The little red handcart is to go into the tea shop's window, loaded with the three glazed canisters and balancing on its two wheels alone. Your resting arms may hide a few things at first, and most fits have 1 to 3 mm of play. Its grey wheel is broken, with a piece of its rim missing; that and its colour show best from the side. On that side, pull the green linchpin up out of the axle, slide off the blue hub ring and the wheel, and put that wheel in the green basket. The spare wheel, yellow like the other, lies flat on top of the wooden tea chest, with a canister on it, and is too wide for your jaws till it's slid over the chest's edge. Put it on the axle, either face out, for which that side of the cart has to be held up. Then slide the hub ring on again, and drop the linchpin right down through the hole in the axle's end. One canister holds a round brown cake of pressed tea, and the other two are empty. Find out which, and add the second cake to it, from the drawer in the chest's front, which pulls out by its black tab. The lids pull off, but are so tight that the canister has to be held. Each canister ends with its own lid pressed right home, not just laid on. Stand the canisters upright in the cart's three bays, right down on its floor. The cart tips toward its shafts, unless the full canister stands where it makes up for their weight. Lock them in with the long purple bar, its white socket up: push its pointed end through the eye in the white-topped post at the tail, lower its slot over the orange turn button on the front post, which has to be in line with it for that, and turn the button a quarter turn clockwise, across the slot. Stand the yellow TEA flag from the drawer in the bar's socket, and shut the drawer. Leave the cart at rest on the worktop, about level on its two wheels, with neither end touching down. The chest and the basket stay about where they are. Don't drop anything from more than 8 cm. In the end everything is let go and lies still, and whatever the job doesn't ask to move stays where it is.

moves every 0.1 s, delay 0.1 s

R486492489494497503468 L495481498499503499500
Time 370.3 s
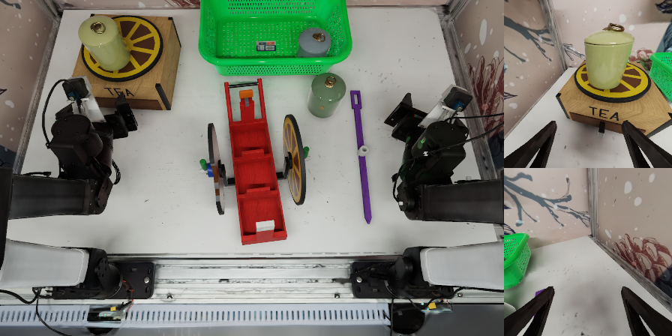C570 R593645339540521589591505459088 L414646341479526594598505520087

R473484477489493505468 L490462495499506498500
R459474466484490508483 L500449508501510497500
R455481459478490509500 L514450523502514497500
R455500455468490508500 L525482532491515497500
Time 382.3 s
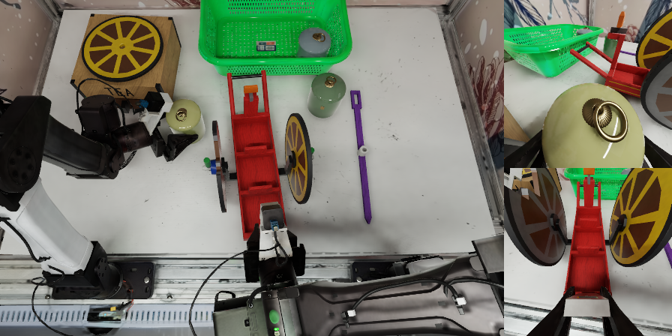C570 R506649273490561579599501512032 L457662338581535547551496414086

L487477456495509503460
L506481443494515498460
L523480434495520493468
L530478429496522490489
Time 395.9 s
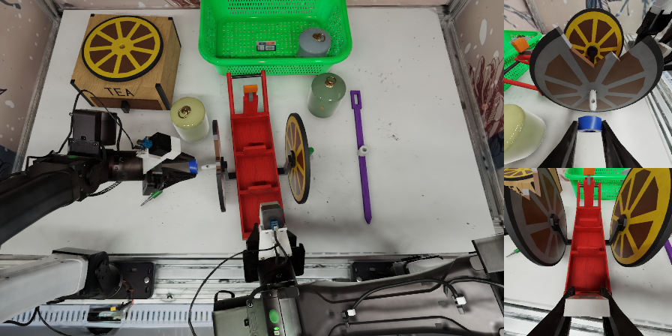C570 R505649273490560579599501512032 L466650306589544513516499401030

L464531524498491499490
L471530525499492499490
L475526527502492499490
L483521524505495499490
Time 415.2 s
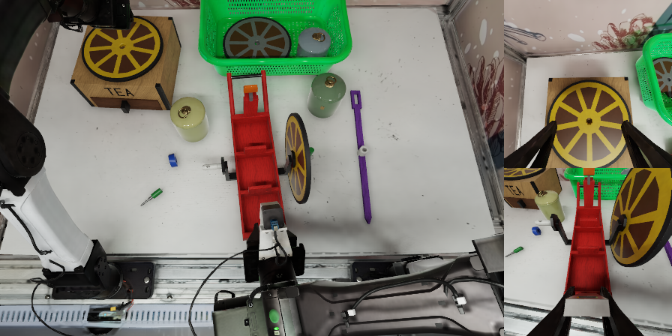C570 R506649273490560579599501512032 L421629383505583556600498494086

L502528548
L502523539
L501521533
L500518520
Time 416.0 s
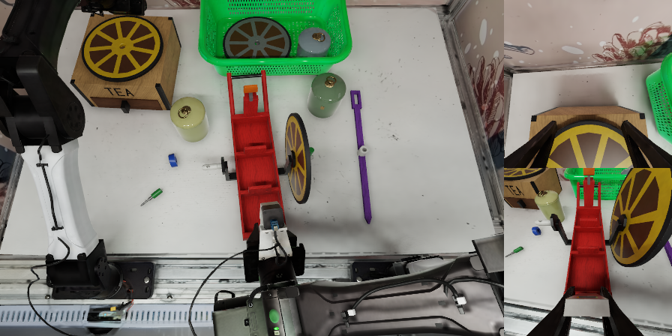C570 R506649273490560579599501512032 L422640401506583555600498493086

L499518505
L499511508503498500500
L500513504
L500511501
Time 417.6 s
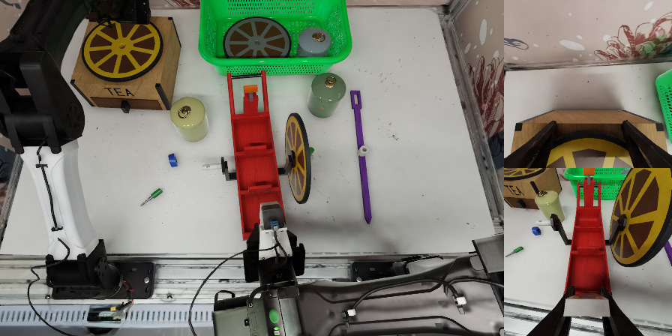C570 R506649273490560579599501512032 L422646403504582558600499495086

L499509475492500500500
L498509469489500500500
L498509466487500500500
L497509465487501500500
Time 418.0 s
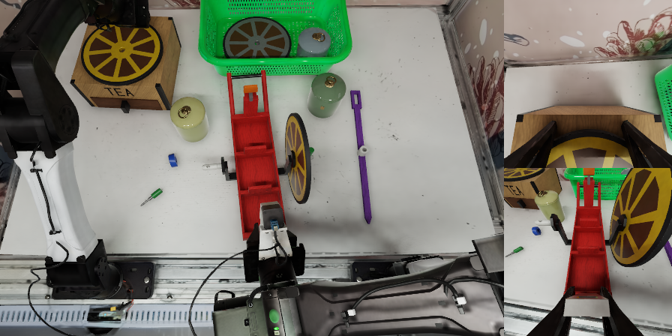C570 R506649273490560579599501512032 L422645400504582557600499495086

L497509463486501501500
L497509461486501501500
L498509461486501501500
L497509461485501501500
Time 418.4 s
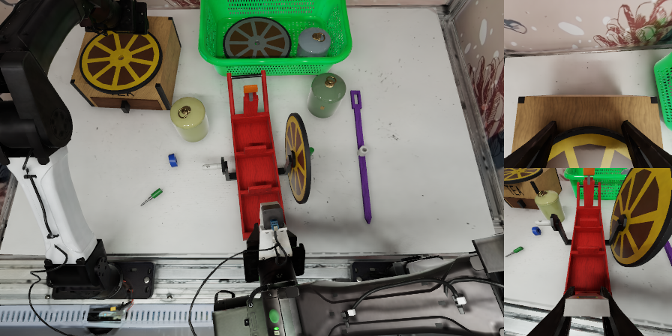C570 R506649273490560579599501512032 L422645392504585552600498495086

L497509468487501501500
L497509476489501501500
L498498487491501501500
L499486495492501501500
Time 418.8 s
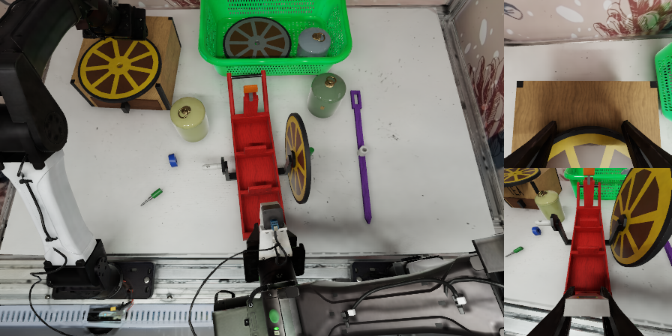C570 R506649273490560579599501512032 L422645387504588547600498495086

L499477497493501501500
L498473501497501501500
L497469486501504501500
L497466475505507501500
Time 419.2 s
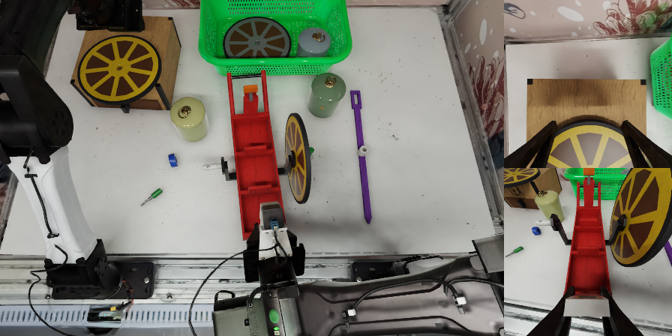C570 R506649273490560579599501512032 L422639386504591542600498496086

L498466456513513501460
L499453450524517500460
L497446451535521501476
L496442462542523502500
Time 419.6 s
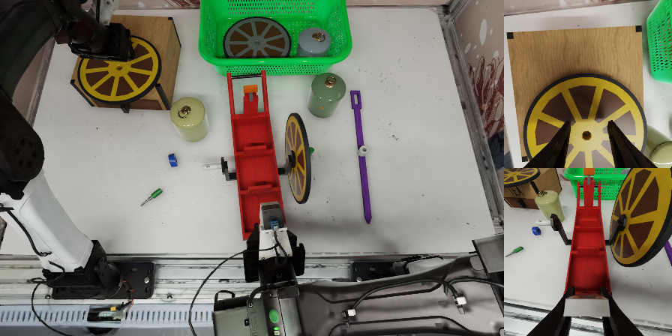C570 R506649273490560579599501512032 L422640365509592539599495487047

L496450470546527507500
L496458471548529511500
L495464476550531516500
L494463480552531520500
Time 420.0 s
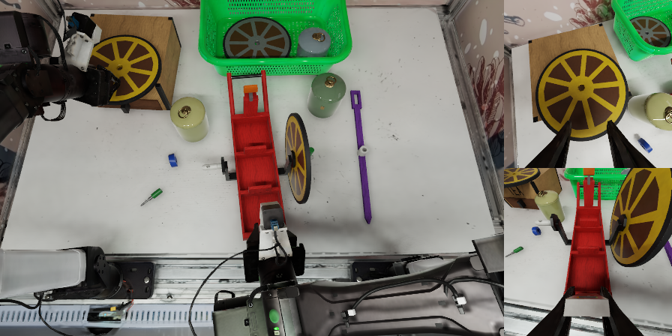C570 R506649273490560579599501512032 L421636347518578560595502470046

L493462488554531524500
L494461490554531527500
L495462490554531529500
L495462488555531530500
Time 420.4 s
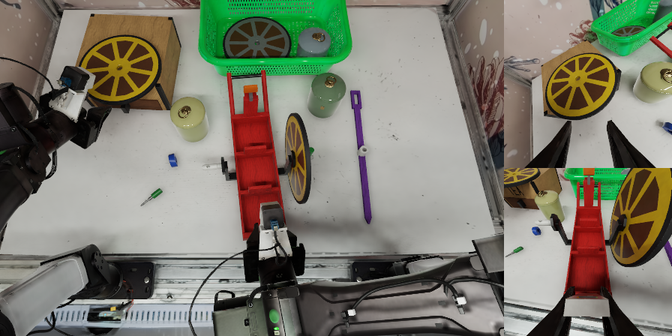C570 R506649273490560579599501512032 L416638334527552581583531453046

L493472496554530534500
L492482504552529537500
L492489513546525537500
L491489517543521536500
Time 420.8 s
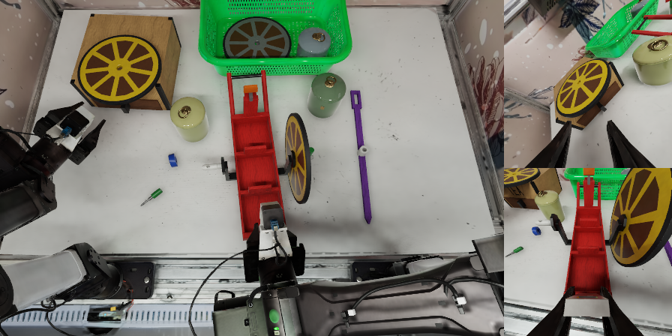C570 R506649273490560579599501512032 L412643332539528588564560452046

L493475514537515531500
L495467511529510524500
L496463508523506519500
L496471507517504513500
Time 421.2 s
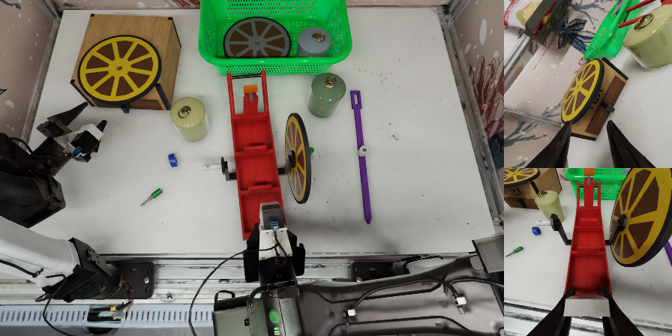C570 R506649273490560579599501512032 L412645334547516587545580461046

L495477505513502510500
L495480505511502508500
L495485504508501506500
L497491503504500504500
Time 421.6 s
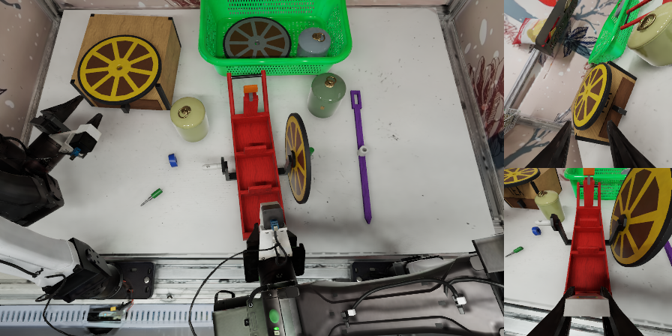C570 R506649273490560579599501512032 L411640336548510587538587469046

L498497501
L499499501
L499502501
L499503500
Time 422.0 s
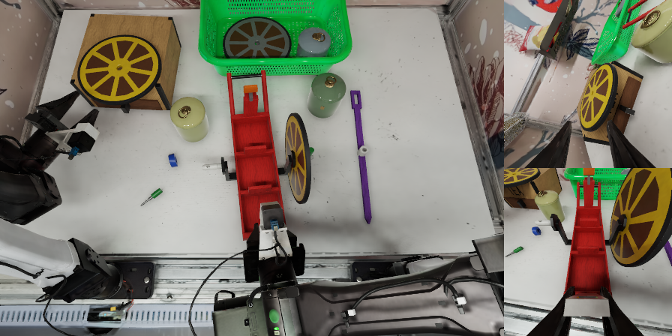C570 R506649273490560579599501512032 L411637336548509587535590472046

L499503500
L500502500
hold
hold
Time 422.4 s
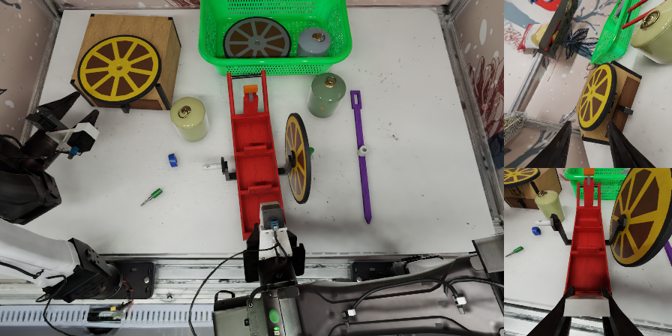C570 R506649273490560579599501512032 L411638336548509587536589471046

hold
L500504503504503506500
L501506506508506511500
L502509508511509516500
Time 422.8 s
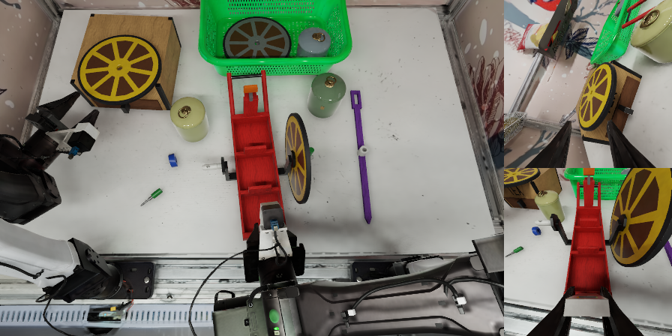C570 R506649273490560579599501512032 L410638336548509587534590472046

L504512508512511519500
L506510507514513520500
L508510507515513521500
L512511510512512518500
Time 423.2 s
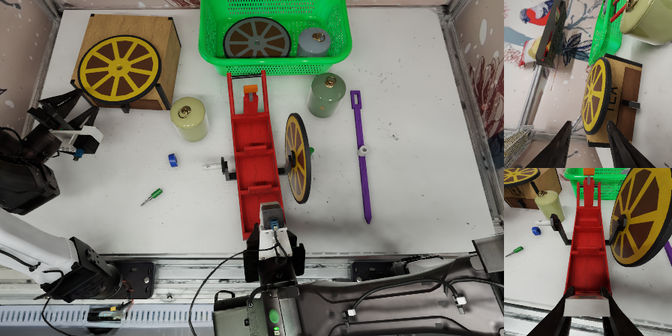C570 R506649273490560579599501512032 L410640340554509584516597480046

L516511511510510515500
L517510511507509511500
L514512508504507507500
L510511506501504503500
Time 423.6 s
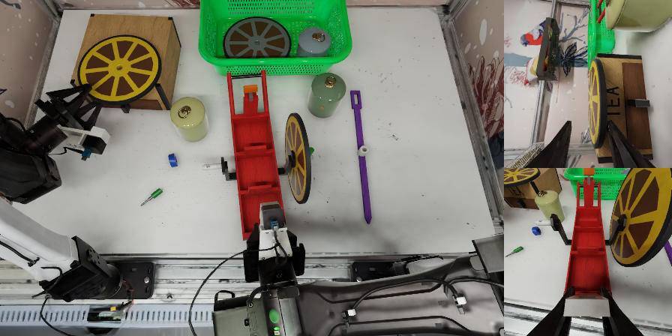C570 R506649273490560579599501512032 L413641344559508580499600491046

L509510506
L510510507
L510509508
L508509508
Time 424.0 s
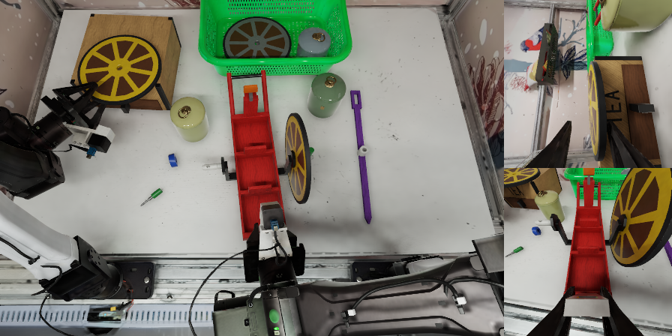C570 R506649273490560579599501512032 L415641346561508579497600492046

L507509508
L505509506
L504509504
L503508502
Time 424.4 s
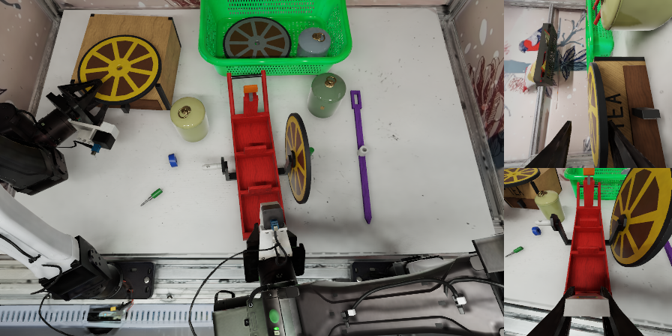C570 R506649273490560579599501512032 L416642347561508579496600492046

L503507501
L503507501
L503507501
L503506501
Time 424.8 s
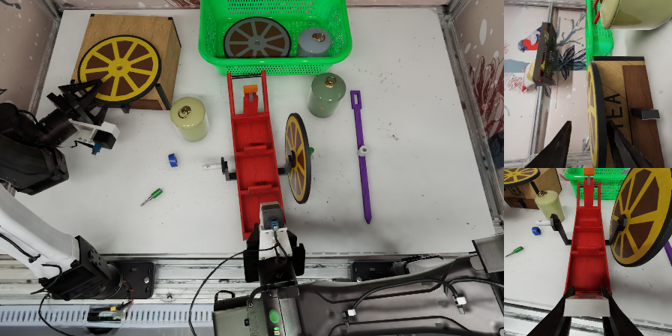C570 R506649273490560579599501512032 L417642348561509579496600492046

L502503501
hold
hold
hold
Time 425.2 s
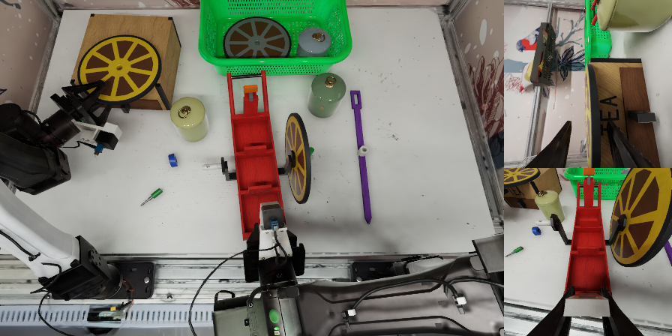C570 R506649273490560579599501512032 L417644348561509578497600491046

hold
hold
L500501499499500500460
L500501500500500500460
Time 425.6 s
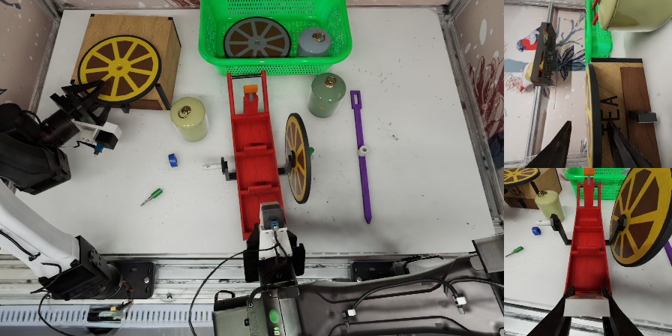C570 R506649273490560579599501512032 L417643348561509579497600491036

L500501499500500500474
L500502499498500499493
L500503499498500499493
L500503499498500499493
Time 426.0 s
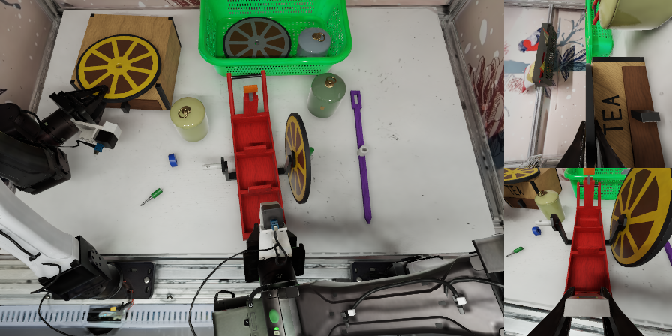C570 R506649273490560579599501512032 L417643348561508579496600493008

L500488499
L500473499
L504459493490498493493
L508450489484497489493
L513451482475494482493
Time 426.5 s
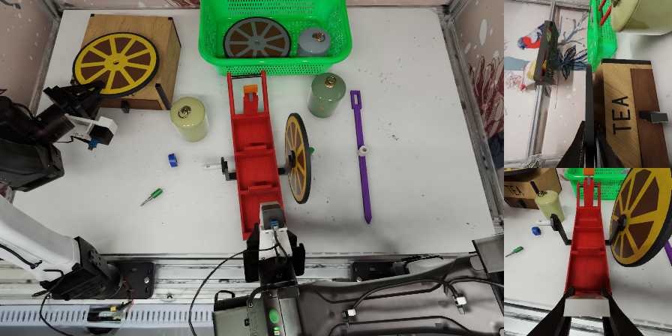C570 R506649273490560579599501512032 L417636347561510579500599487008

L517461477465493476494
L518472474458491471494
L518476474454489469494
L520480471453487469494
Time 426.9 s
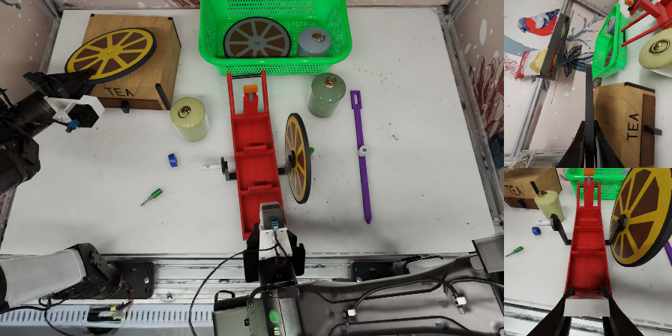C570 R506649273490560579599501512032 L423620341559520578520591462008

L522482469452485470494
L525486467452481472494
L527489466453478475494
L528494465454474479494
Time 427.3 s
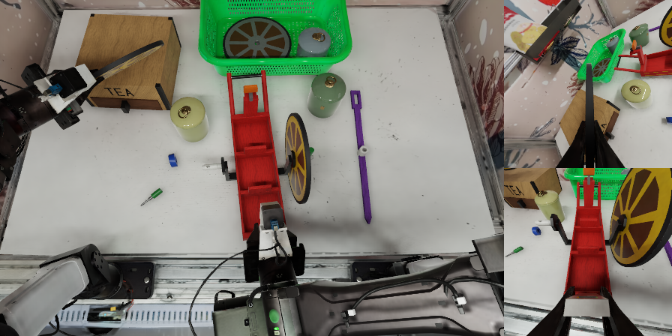C570 R506649273490560579599501512032 L431612334557538573547558433008

L527496465455471482494
L526500467457467486494
L524502468458464490494
L522503469459461493494
